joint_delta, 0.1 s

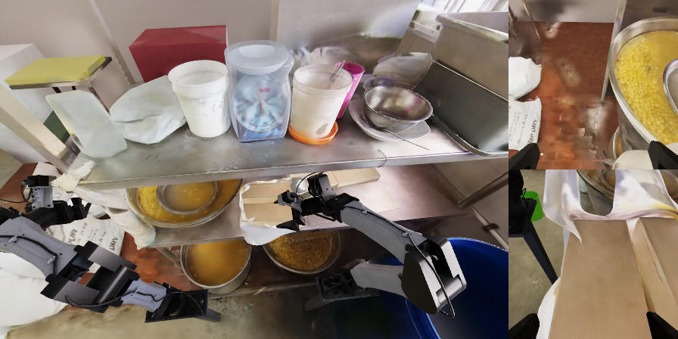R joints 20 71 44 -23 -52 -46, 229 -81 170, 10 88 -47, 99 -9 4, 91. L joints 64 90 96 -61 50 47, 274 583 307, 84 -1 -54, 1 -100 2, 92. Camera -101 26 827, 65 -4 -76, -9 -100 -2

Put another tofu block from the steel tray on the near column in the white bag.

R454362422497525447501
